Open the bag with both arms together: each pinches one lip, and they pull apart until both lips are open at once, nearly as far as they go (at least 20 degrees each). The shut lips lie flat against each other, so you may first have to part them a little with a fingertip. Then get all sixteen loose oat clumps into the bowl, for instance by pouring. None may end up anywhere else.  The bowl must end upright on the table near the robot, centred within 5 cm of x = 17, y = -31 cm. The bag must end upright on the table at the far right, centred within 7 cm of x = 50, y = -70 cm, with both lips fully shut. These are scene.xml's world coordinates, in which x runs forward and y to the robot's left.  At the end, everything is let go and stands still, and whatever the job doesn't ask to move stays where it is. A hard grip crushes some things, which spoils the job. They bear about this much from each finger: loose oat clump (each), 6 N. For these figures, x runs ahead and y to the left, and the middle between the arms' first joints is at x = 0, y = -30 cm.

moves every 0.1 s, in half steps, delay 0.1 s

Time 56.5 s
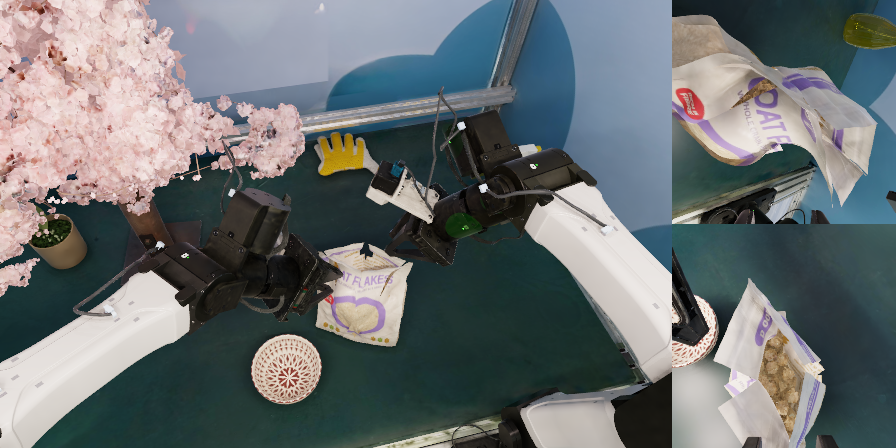C553 R523647348438577517533506594028 L503655337565568534549428549028

R498494513506500502500 L504438505518502488500
R498492513506500502500 L504438505518502488500
R498494510506500502500 L505438506518502488500
R498492510506500502500 L505438506518502488500
R498492510506500502500 L505438506518502488500
R498492510506500502500 L505438506518502488500
R498492510506500502500 L505438506518502488500
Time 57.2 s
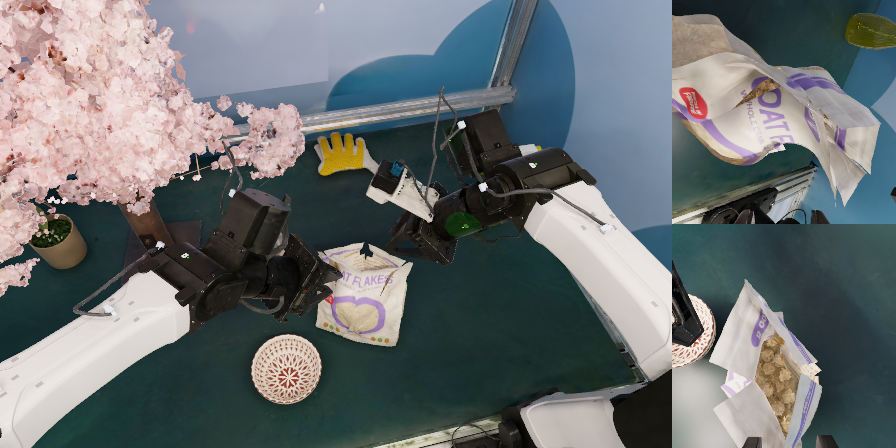C553 R523647349438577517533506594028 L503655337565568533550428549028

R498492510506502502500 L505442506515502489500
R498492510 L505454506514502490500
R497494508 L505474506509502494500
R497494508 L504490505
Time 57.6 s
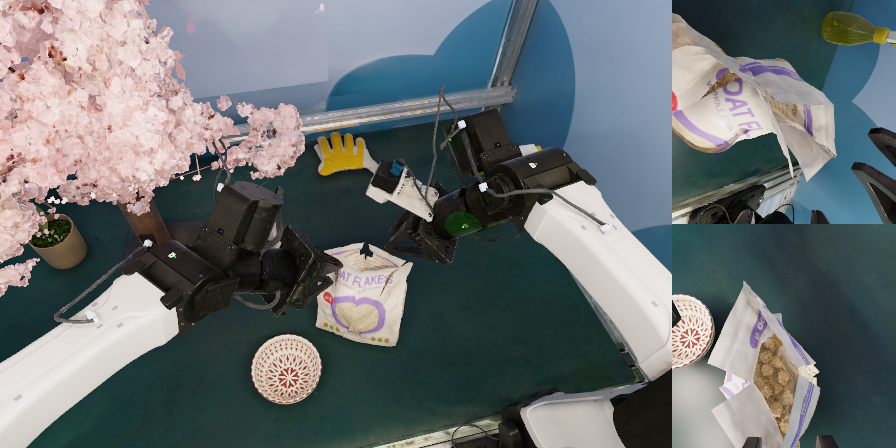C553 R523647349438576518533505594028 L503648337568563537547424544028

R498496506 L504496505
R498496506 L504494505
R499496504 L505494503
R499496504 L505494503
R499496504 L505494503
R499496504 L505494503
R499496504 L505494503
R499496504 L504496505
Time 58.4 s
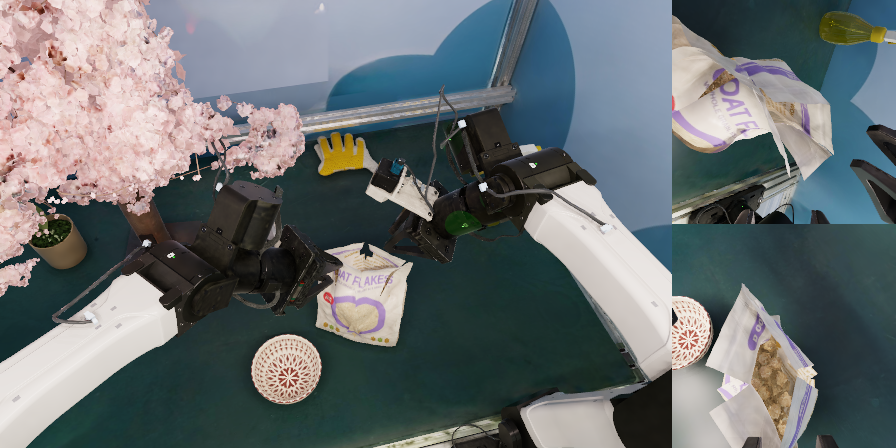C553 R523647349437576518533504594028 L503648337568563537547423544028

R500498503 L505496503
L503498502
hold
hold
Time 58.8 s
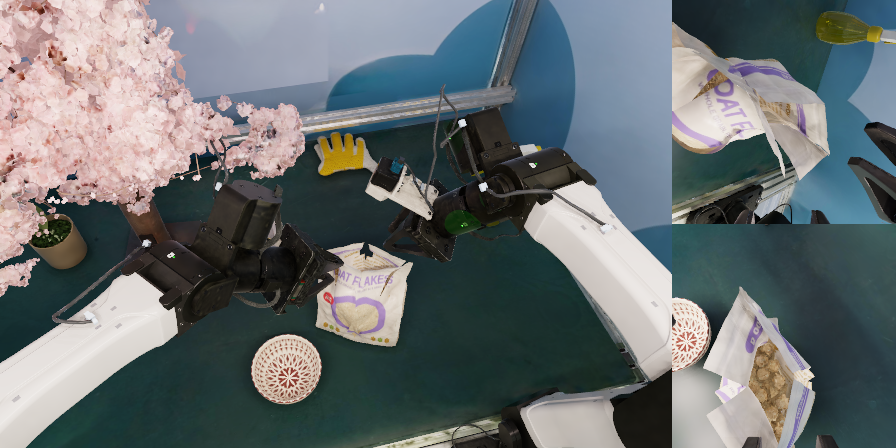C553 R523646350437575519533504594028 L503647337569562538547423543028

hold
R511500495501496506540 L502508487503502500500
R521502490504494512540 L504516473504504501500
R535506478506486523540 L505532447508508503500
R541514465510478531526 L504546427511510508500
